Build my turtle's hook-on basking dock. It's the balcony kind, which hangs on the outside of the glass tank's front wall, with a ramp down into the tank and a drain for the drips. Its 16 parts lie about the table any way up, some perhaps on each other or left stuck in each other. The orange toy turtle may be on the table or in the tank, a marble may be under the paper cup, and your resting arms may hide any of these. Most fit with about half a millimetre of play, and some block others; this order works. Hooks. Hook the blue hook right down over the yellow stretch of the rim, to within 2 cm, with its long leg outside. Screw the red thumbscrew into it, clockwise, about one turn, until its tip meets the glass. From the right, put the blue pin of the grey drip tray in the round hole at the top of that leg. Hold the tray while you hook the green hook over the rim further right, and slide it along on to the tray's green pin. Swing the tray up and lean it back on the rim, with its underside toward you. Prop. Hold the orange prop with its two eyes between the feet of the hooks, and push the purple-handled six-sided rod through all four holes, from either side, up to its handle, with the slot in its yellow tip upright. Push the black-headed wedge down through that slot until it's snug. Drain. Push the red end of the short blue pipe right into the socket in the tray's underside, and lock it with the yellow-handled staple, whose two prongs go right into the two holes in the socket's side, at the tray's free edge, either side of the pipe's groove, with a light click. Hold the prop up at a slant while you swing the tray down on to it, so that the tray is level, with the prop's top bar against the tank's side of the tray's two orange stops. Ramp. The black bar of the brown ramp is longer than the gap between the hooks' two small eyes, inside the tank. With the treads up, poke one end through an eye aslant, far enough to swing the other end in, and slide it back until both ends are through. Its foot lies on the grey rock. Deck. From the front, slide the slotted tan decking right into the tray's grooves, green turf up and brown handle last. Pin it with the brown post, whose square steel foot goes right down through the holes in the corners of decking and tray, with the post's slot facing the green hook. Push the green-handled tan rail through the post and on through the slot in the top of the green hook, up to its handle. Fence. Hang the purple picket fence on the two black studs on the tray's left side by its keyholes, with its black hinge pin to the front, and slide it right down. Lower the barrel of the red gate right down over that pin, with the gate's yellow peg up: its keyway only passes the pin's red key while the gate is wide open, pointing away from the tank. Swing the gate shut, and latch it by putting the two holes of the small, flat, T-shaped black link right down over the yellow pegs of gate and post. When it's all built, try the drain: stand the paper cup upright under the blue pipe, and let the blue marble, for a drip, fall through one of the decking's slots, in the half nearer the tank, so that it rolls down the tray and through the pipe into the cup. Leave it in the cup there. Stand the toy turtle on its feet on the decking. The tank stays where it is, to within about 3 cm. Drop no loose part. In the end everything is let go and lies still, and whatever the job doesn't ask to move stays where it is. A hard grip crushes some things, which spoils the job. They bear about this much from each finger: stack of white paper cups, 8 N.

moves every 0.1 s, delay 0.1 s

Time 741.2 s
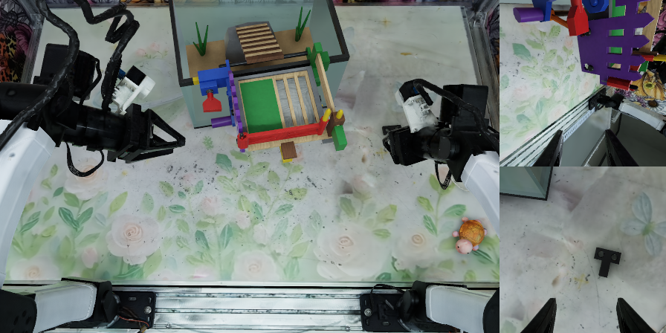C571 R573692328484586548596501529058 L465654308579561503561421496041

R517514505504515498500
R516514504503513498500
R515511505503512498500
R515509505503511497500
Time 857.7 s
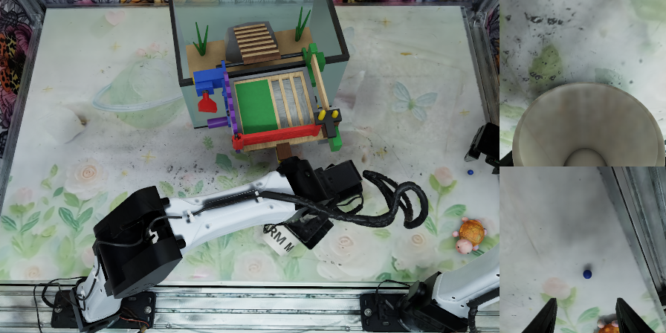C571 R617699314500600501586501450057 L518702286505600504570499429085

hold
hold
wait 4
L499500500500500501492
L499500500500500501492
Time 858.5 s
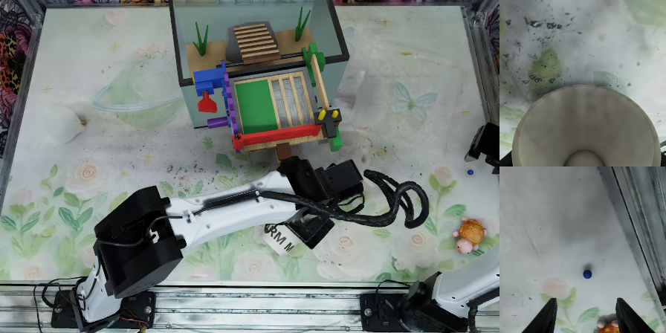C571 R617699314500600501586501450057 L518702286506600504570499429082

hold
hold
hold
hold
hold
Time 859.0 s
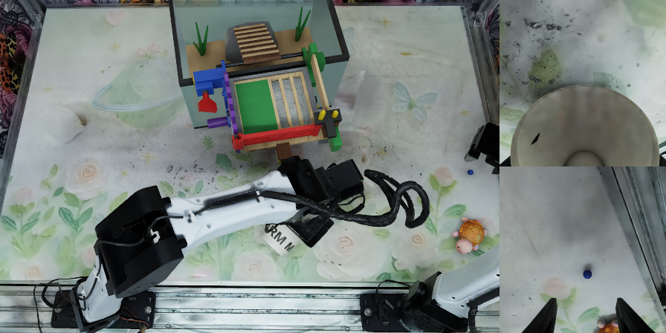C571 R617699314500600501586501450057 L518702286505600504570499429079

hold
hold
hold
hold
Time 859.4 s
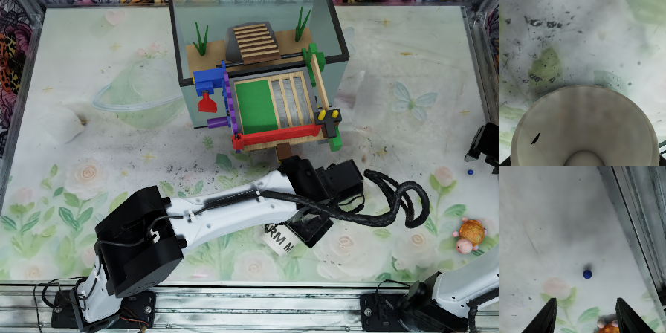C571 R617699314500600501586501450057 L518702286505600504570499429079

L500500501500500500506
L500500501500500500506
hold
hold
hold
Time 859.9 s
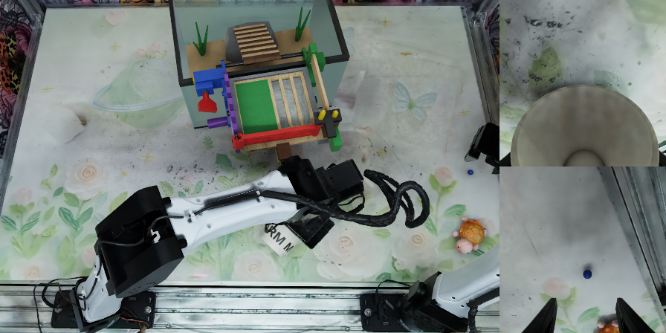C571 R617699314500600501586501450057 L518702286505600504570499429084

hold
L500500500500500500493
L500500500500500500493
hold
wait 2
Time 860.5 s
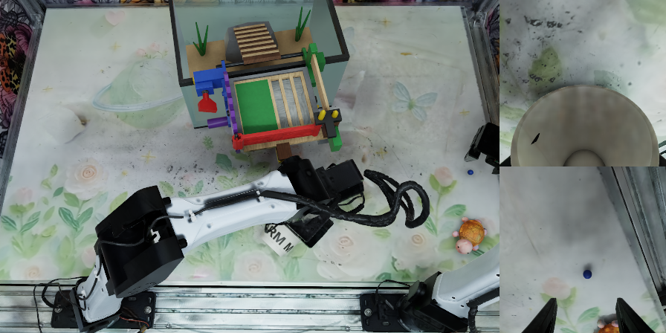C571 R617699314500600501586501450057 L518702286505600504570499429080

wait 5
L500496500502500498500
L500492500504500496500
L500489502508499493500
L499486503512497490500
L500483504515496486500
L504480507518494483500
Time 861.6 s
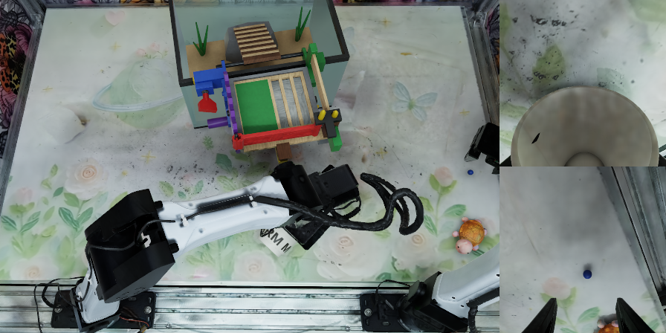C571 R617699314500600501586501450057 L516702286509599511570502429080

L506478509519493481500
L509478511520493480500
L510477512520492479500
L510477512521492479500
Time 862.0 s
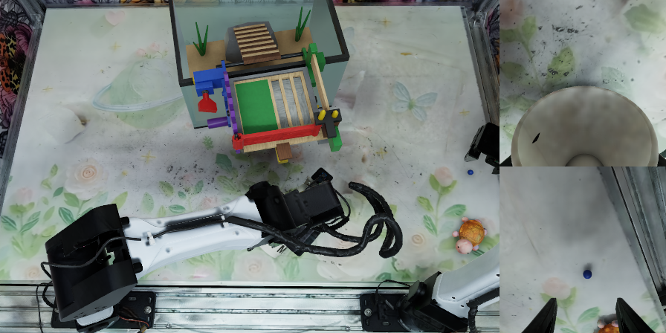C571 R617699314500600501586501450057 L515699286521594527573503432079

L510476513521492478500
L509475513521492478500
L508474514521491478500
L507474515521491478500
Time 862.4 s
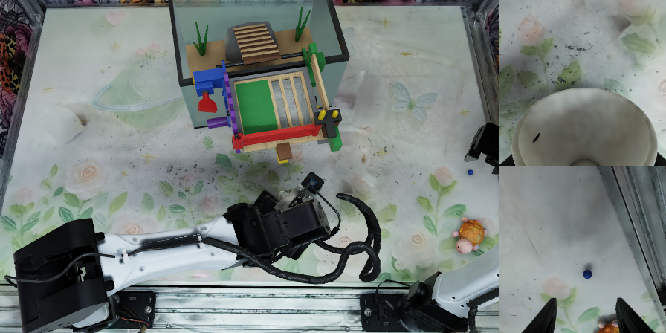C571 R617699314500600501586501450057 L514697287532584543576504436079

L506475516522490478500
L504476518522490478500
L502476519522489478500
L501475519522489478500
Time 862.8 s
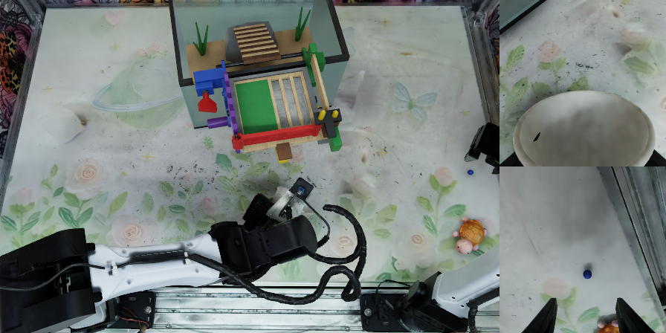C571 R617699314500600501586501450057 L514696290539570560581505441079

L500474519522489479500
L500474519522490480500
L499475521521490481500
L498479521521491483500
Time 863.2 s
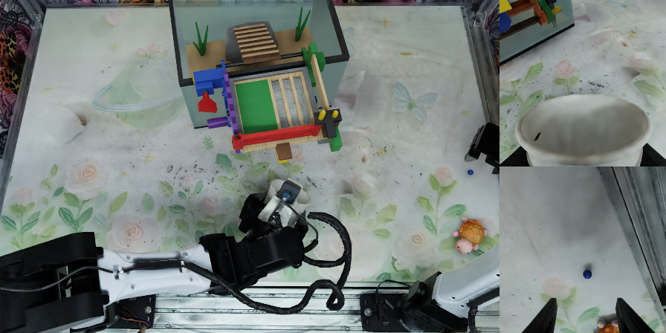C571 R617699314500600501586501450057 L512694295542553574586504449079

L497483520519492485500
L496484518517492486500
L496483515515493487500
L496484512511495489500
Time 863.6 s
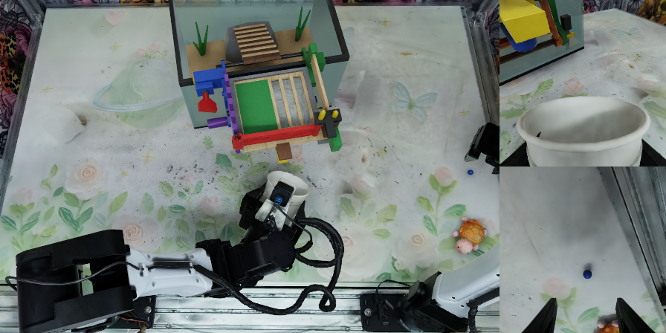C571 R617699314500600501586501450057 L512694299541537583589504454079

L495485511510495490500
L494486512510495490500
L493489512510495491500
L492491511510495492500
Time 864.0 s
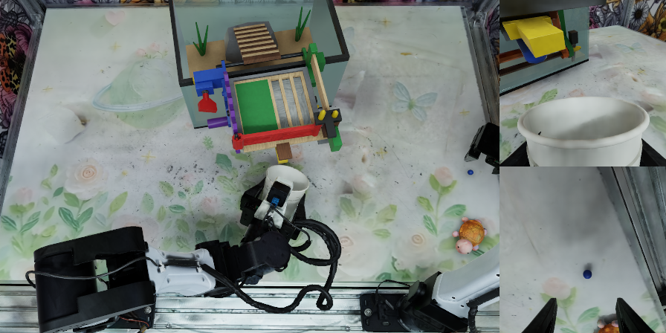C571 R617699314500600501586501450057 L512693301540529587590503457079

L493488508508496492500
L494489505505497493500
L494489504503498494500
L494491503503498495500
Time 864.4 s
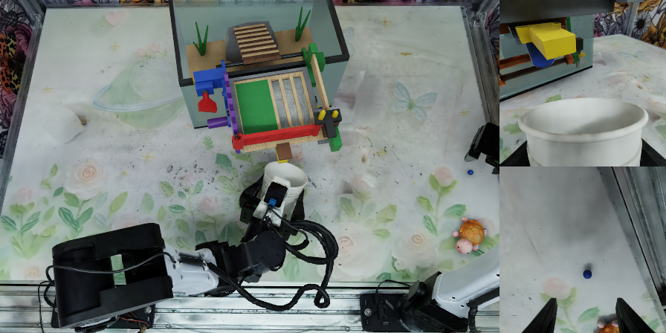C571 R617699314500600501586501450057 L512693303539523589591502459079

L494492503502499496500
L495493502502499496500
L496494502501499496500
L499494501501499497500
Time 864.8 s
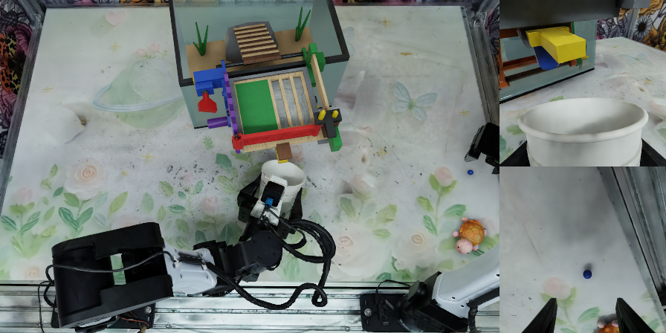C571 R617699314500600501586501450057 L511692303539522590592501460079

L499495500
L499496500
L500497500
L500497500
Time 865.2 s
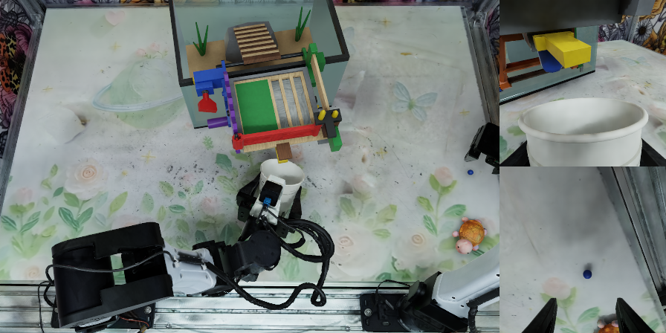C571 R617699314500600501586501450057 L510691304538521590592500461079

L500497500
hold
hold
hold
L500502500
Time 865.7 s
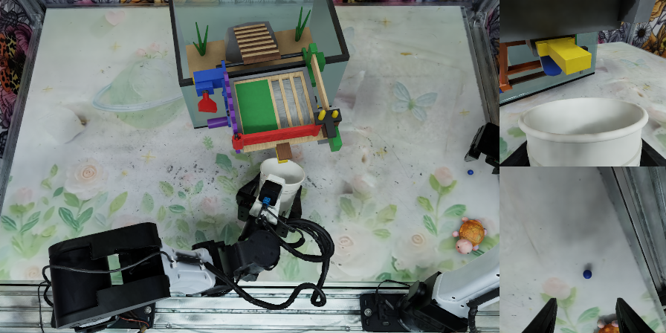C571 R617699314500600501586501450057 L510690304539520590592499461079

hold
hold
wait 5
L498501507502501499500
L495502514504501499500
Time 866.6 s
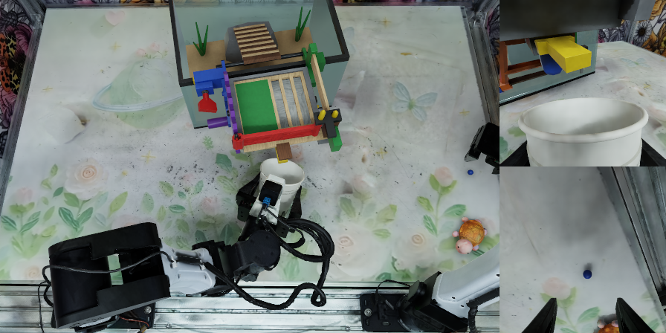C571 R617699314500600501586501450057 L510690304538520590592499461079

L493503519505502499500
L494505518505503499500
L497502517506505498500
L498500516507506498500
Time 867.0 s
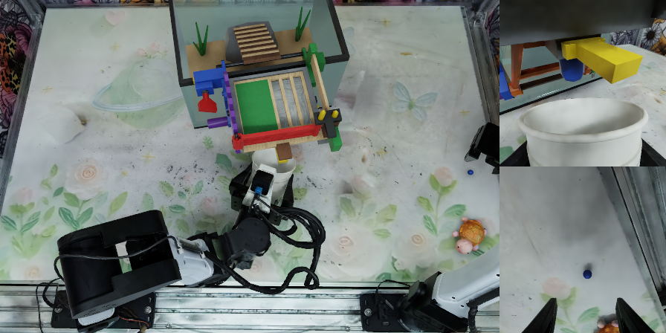C571 R617699314500600501586501450057 L506692311536516592593500464079

L500500513506506498500
L502500509506506498500
L505501504504506498500
L506504500503505499500
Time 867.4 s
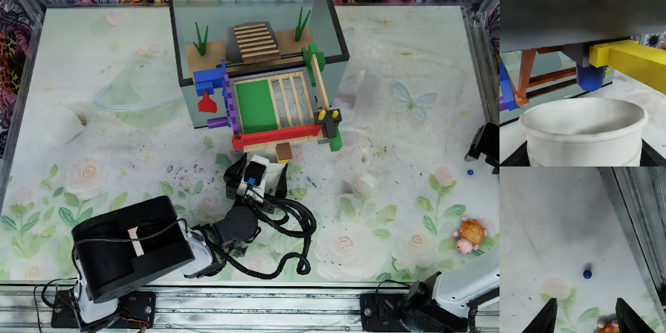C571 R617699314500600501586501450057 L504692316537511592593501463079

L506503498502505499500
L505503497501504499500
L504502495501504500500
L502503493500503500500
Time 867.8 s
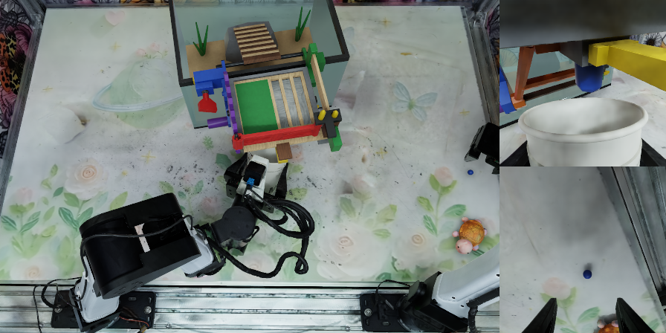C571 R617699314500600501586501450057 L504692316538510592592500462079

L501503490500503501500
L501502489500503500500
L501502487499503501500
L500502486499503501500
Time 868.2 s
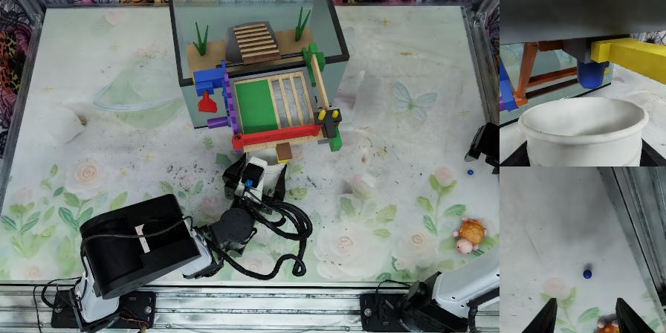C571 R617699314500600501586501450057 L503692315538510592592500461079

L499502486499503501500
L498502487
L498503487498502501500
L498503487
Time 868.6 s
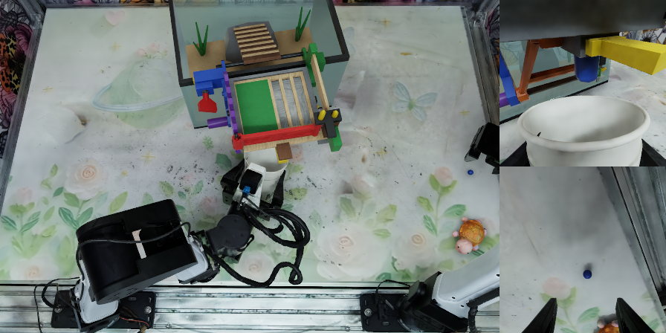C571 R617699314500600501586501450057 L503692312540510591592501460079

L498503487
L497504488
L498504490
L498504490
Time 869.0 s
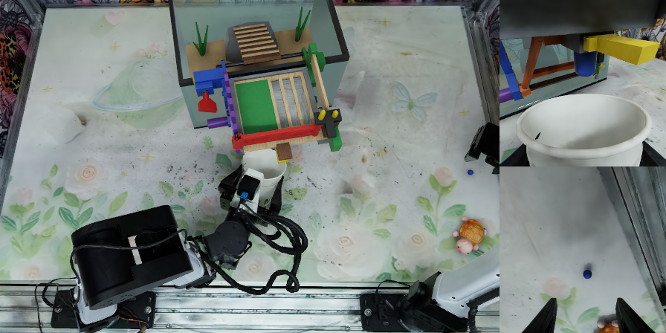C571 R617699314500600501586501450057 L502692309540511591591501460079

L498505490498501501500
L497505489
L497506488
L498506491
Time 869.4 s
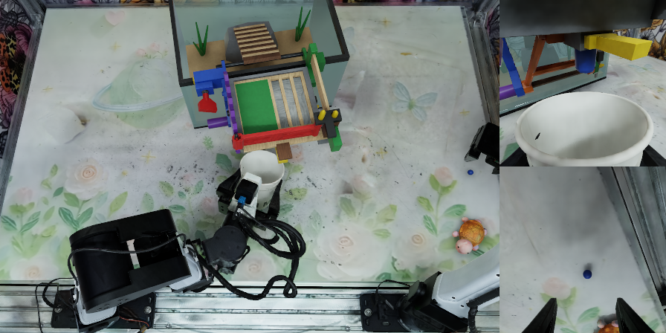C571 R617699314500600501586501450057 L501692307540511591592500460079

L499506493
L500505495
L500505495
L500505496
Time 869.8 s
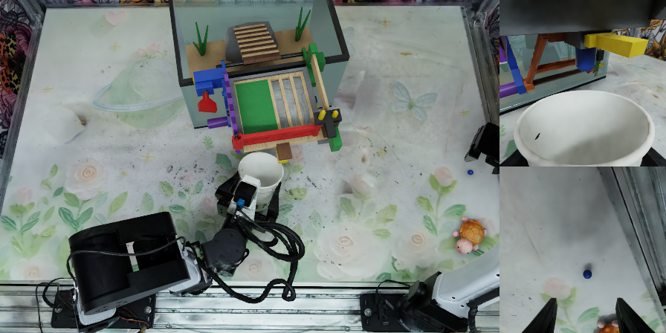C571 R617699314500600501586501450057 L500692306540511591592500460079

L500506496
L501505496
L501505497
L501505498
L501505499
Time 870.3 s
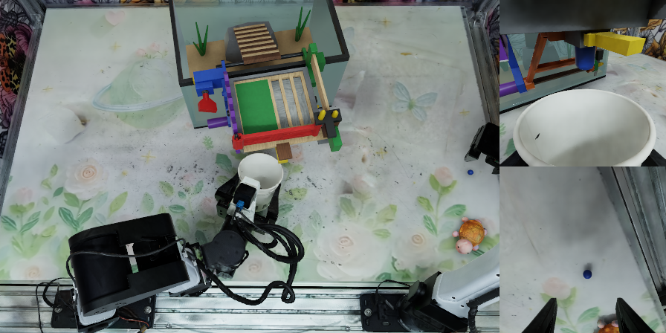C571 R617699314500600501586501450057 L500692306540512591592500460079

L501505499
L501504499
L500504499
L500504499
L500504500
L500503500
L500503500
L500502500
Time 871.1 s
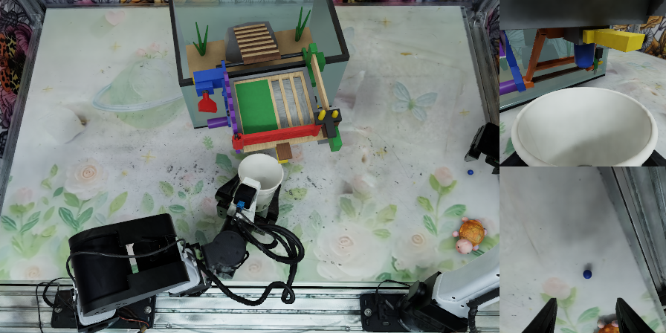C571 R617699314500600501586501450057 L500694305540514590591503459078

L501496501
L502492502501499496500
L502491502502499496500
L502491502501499496500
